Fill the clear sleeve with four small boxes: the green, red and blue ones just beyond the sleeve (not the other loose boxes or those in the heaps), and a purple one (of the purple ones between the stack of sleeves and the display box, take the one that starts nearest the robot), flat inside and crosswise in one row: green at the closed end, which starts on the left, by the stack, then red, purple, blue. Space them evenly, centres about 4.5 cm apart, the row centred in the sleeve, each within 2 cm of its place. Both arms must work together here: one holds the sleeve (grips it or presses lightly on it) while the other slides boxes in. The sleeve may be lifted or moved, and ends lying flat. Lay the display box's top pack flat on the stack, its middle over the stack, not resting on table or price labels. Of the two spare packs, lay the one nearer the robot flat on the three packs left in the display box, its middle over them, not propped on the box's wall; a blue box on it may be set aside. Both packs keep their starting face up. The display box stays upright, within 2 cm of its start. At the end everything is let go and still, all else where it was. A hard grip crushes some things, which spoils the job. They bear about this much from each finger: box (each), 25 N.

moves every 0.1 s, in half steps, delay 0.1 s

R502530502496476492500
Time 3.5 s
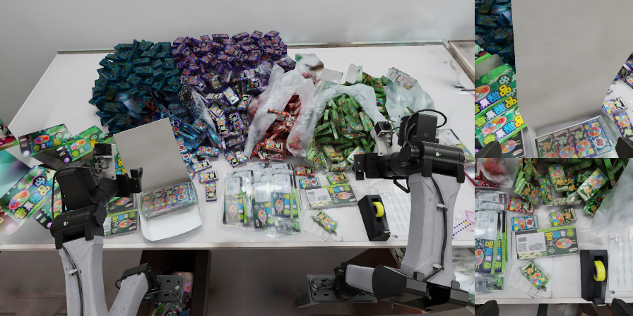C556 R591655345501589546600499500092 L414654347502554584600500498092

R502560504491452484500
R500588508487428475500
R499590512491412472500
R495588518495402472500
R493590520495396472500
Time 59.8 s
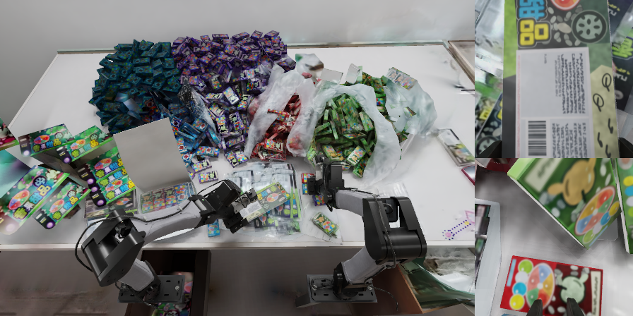C556 R572725376495576565600500508021 L499716337546585528546505411086

R496478508490498499514
R492474504490500499514
R492476504492504500527
R494478504492508500520
R492484504492512498529
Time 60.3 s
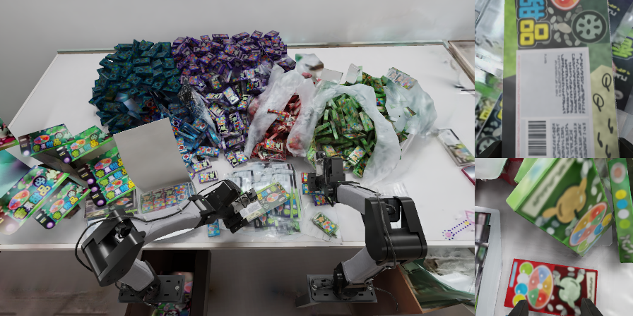C556 R572722376495579561600501506053 L499716337546585528546505411086

R494486504492514498520
R496484504492516498529
R500482506492518498520
R500482508496512498510
R502486508498508498500
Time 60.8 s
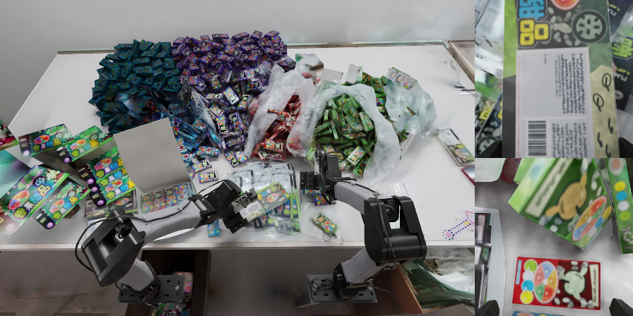C556 R571721375499582558600501499091 L499716337546585528546505411086

R502490506
R500488508
R500488508
R499488510
R500492508
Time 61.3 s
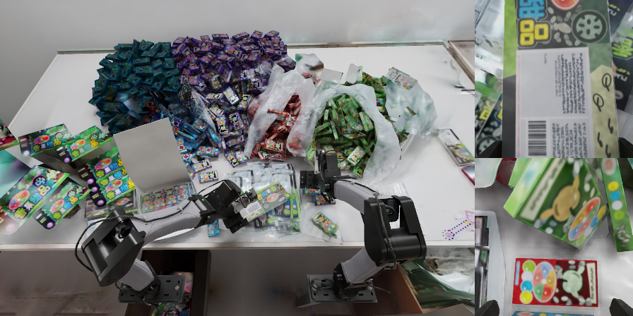C556 R571720375501582557600501496091 L499716337546585528546505411086

R498496504
hold
hold
hold
hold
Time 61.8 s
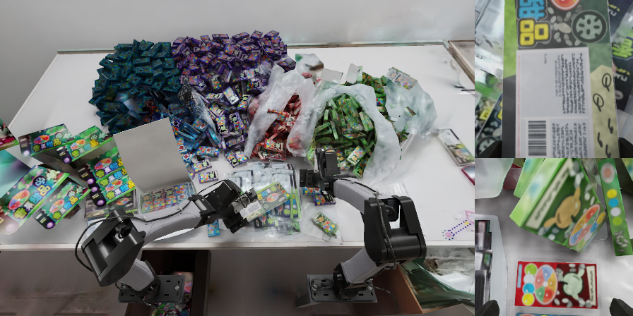C556 R571720376502582557600500496091 L499716337546585528546505411086

hold
R502516504500502500500
R504532506500506500500
R504540506
R504548504
R502550498
R502552494
R503548490
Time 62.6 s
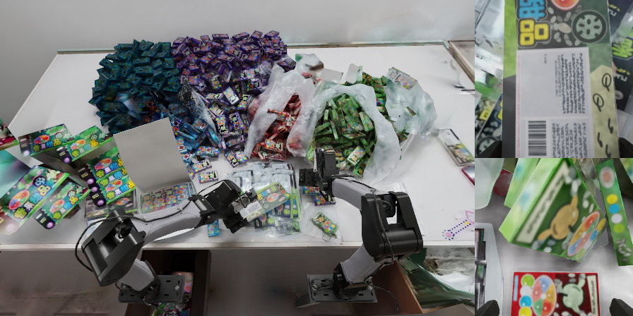C556 R571722378503581559600501494091 L499716337546585528546505411086

R503546486
R503540484
R503538484
R503540482492500498500
R503540482492500498500
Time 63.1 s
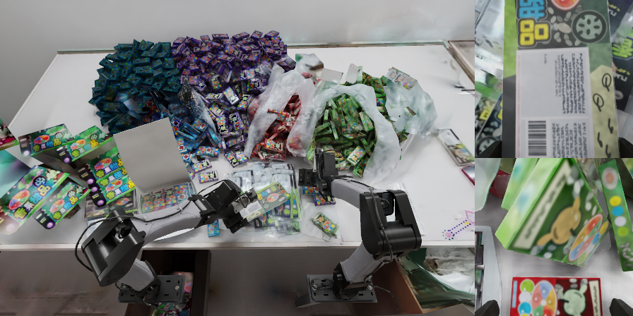C556 R571723379503580560600501494091 L499716337546585528546505411086

R501534484494500498500
R501518490
R500504498
hold
hold
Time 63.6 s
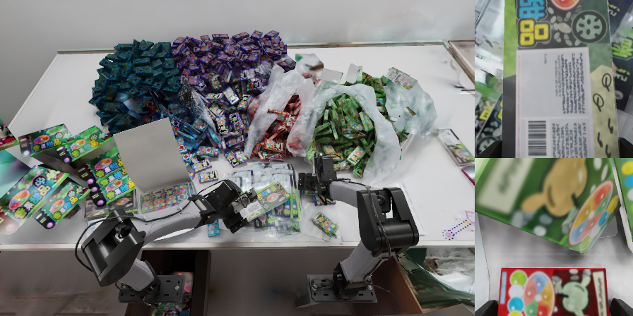C556 R571728376504582557600500494091 L499716337546585528546505411086

hold
hold
R500500498498500500485
R500500500498500500485
R498500500498500500492
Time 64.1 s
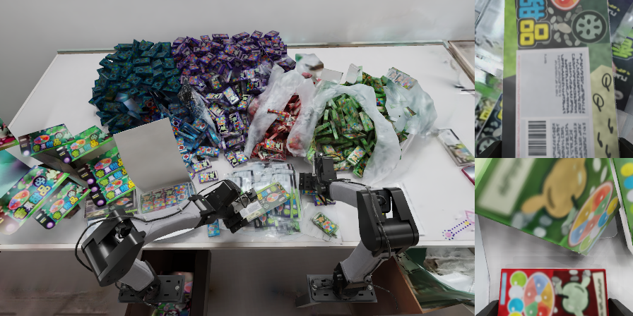C556 R572728377504582558600500494080 L499716337546585528546505411086

hold
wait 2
R502500500498500500507
hold
R502484498
R502470498
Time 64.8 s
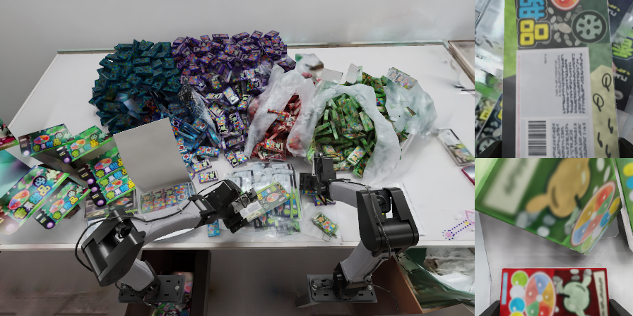C556 R571728376504582557600500494080 L499716337546585528546505411086

R502450496
R502430496
R496422492506486502500
R492422494510472503500
R482442491508444504500
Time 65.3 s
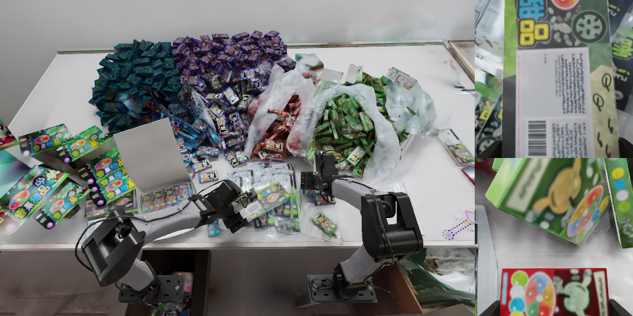C556 R571722374503584554600499496080 L499716337546585528546505411086

R474462491506420504500
R470472490504404506500
R460470492506394506500
R452468494510388508500
R448478489507386510500
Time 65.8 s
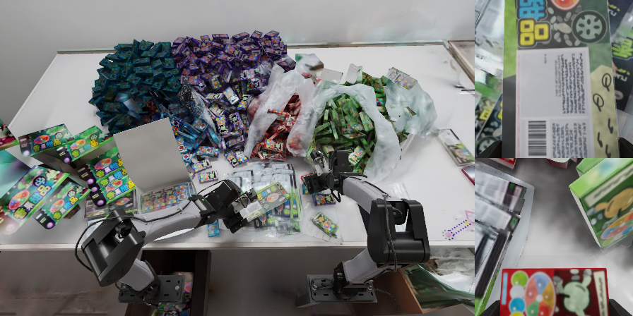C556 R569718372480585549592499539080 L499716337546584528546505411086

R449490479503386510500
R451490472501386512500
R452488468501390512500
R452484464501392514500
R454486458499398514500
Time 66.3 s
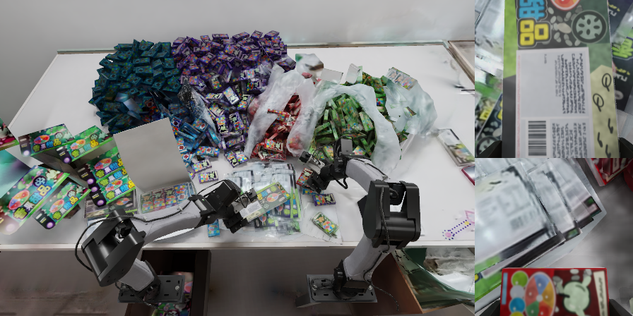C556 R563718373453585524544499590080 L499716337546584528546505411086

R456486454495400516500
R458488450493402516500
R457486446491402516500
R441488439489408517500
R431488434487416515500
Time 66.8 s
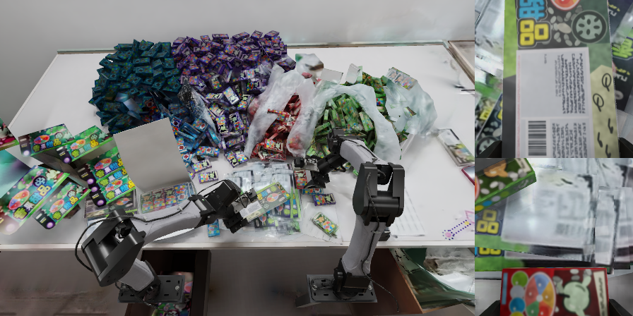C556 R559719372448586497493499600080 L499716337546584528546505411086

R435488435487438513500
R439488445489456511500
R462488456489476511500
R484488469490488509500
R495490478490496507500
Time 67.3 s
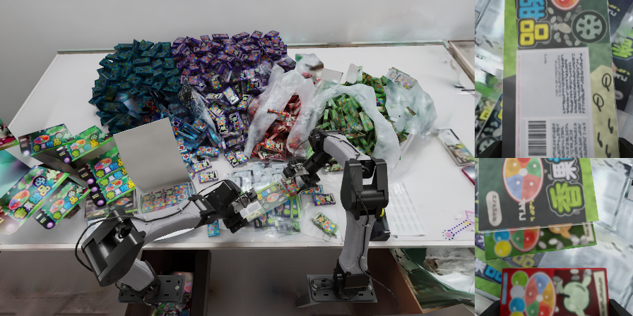C556 R548719366450584479460500592080 L499716337546584528546505411086

R495490478488498507500
R497490480488500507500
R497490480488500507500
R497490482490500507500
R493492486492500508500
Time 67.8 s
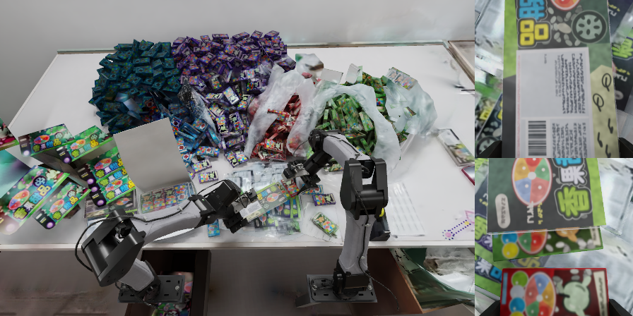C556 R548719364450584476459501591080 L499716337546584528546505411086

R492492492494502506500
R494494496
R498496500
hold
hold
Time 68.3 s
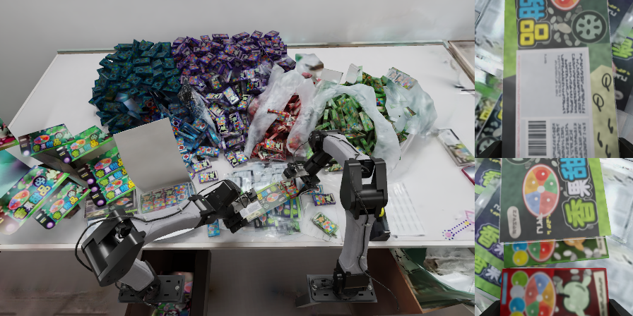C556 R547718363448581473458503591080 L499716337546584528546505411086

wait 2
R496500500500498500500
R490500497
R486502495500496500500
R482502493500494500500
R480502491500494500500
R476502491500492500500
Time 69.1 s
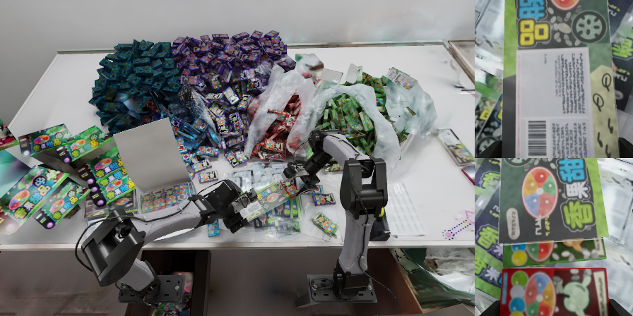C556 R547717363448581473458503591080 L499716337546584528546505411086

R475502489500492500500
R475502489500492500500
R477502489500492500500
R477502489500492500500
R477502489500492500500
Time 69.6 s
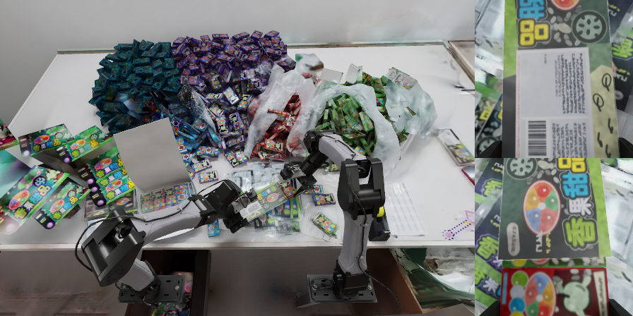C556 R544717362449581472455503589080 L499716337546584528546505411086

R477502489500492500500
R475502487500492500500
R475502487500490498500
R475502487500490498500
R481502489500492498500
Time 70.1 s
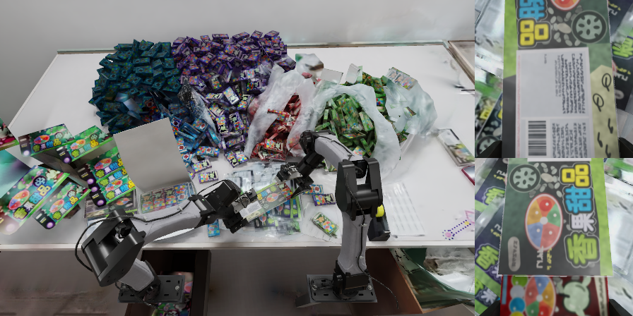C556 R541717360450581470452503588080 L499716337545585528546505411086

R488502493
R492504496
R494502496
R494502496
R494502496
R494502496
R496504498
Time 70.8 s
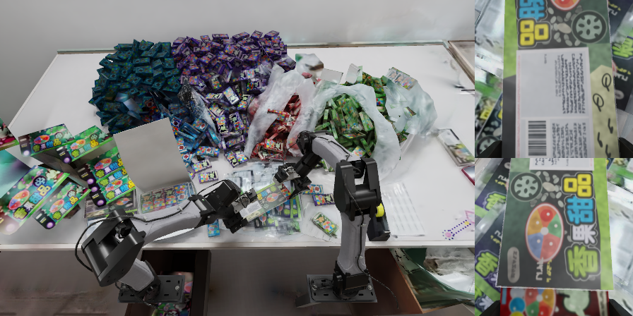C556 R539717359450581469450503587080 L499716337545585528546505411086

R500504498
hold
R504502500
R504502500
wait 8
R502502500500500500514
R502502500500500500512
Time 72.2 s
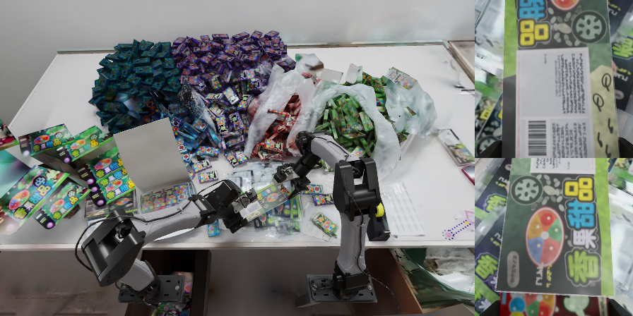C556 R538717359451581468449503586082 L499716337545585528546505411086

R500502500500502500508
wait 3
R516498509500508502500
R533498516500514502500
R545498520500518502500
R553498523500520502500
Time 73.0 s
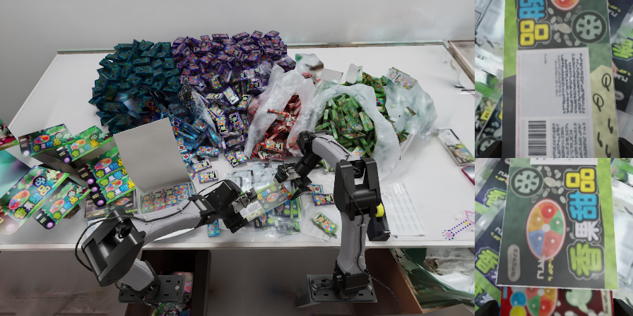C556 R541718360451582469451504587091 L499716337546584528546505411086

R557488521502526502500
R559480517502530502500
R556478503502550502500
R548476492504568502500
R537468490510582503500
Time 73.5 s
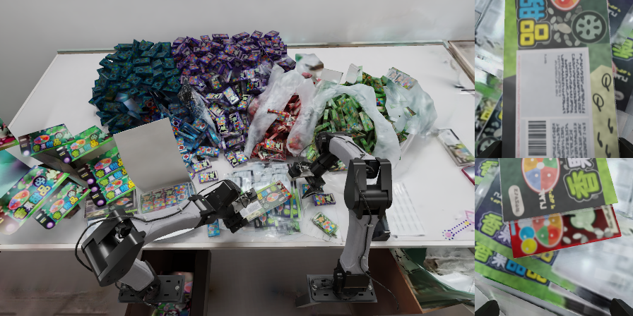C556 R555720359446581477475510596091 L499716337546584528546505411086

R528462505518588503500
R527468515520592503500
R531474520520594503500
R533476522520596503500
R537474524520598501500
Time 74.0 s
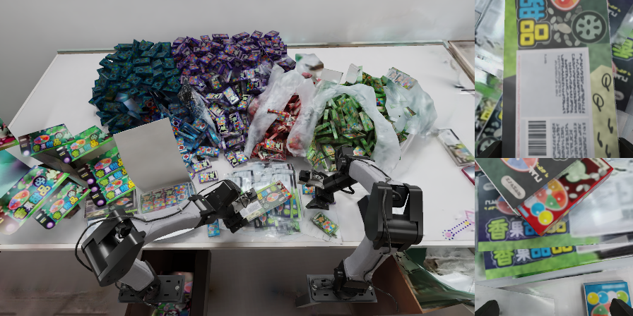C556 R561718352445584505523509597091 L499716337546584528546505411086

R543472524520602499500
R551474525520604497500
R555476521520608497500
R559474521520610495500
R563474521520612495500
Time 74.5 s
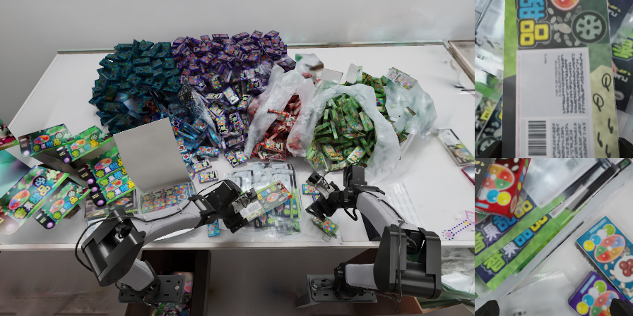C556 R567717347460585535574507567091 L499716337546584528546505411086

R567474521520614495500
R564496533520592495500
R566514547522570495500
R552508551522544495500
R534492548522526495500
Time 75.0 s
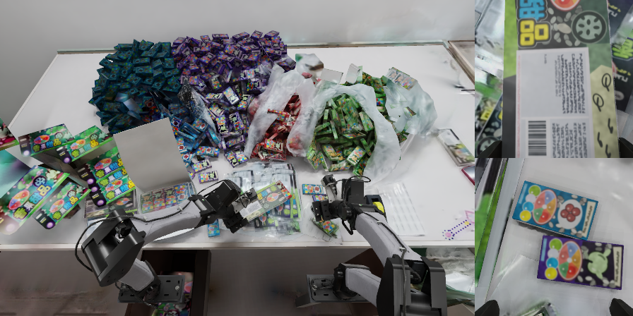C556 R576721345487587547598504520091 L499716337546584528546505411086

R524474545526516495500
R520472541524512495500
R516474535522510495500
R516476533520508495500
R513478529520506497500
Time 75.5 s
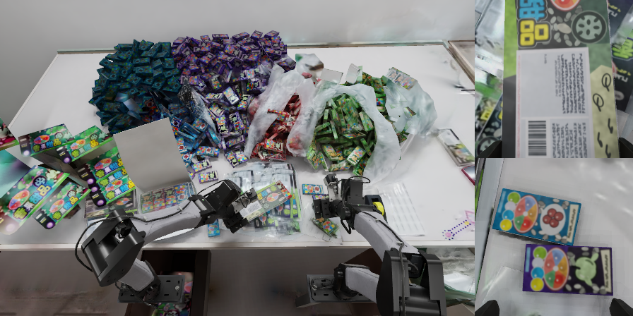C556 R578722347491586550599503513091 L499716337546584528546505411086

R511480525516504497500
R505482518514502499500
R503482516510500499500
R502488508506500498500
R500496504
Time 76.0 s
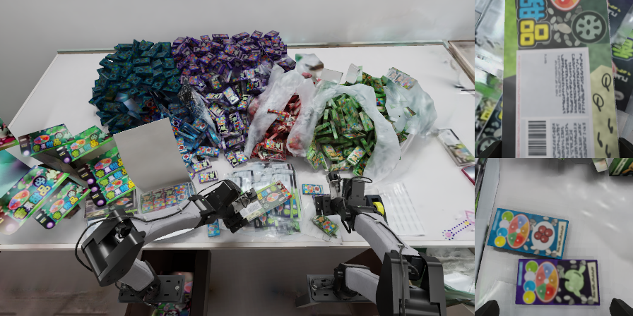C556 R579720350493582557599501511091 L499716337546584528546505411086

hold
hold
hold
R500516498
R502530498
R502538498
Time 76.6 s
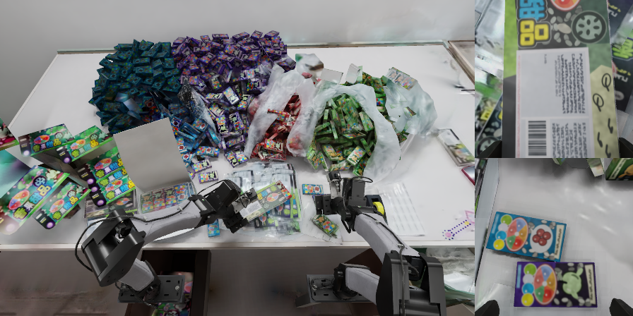C556 R579720351494581558599500511091 L499716337546584528546505411086

R502542498
R502536500
R502532502
R502524500
R502518500
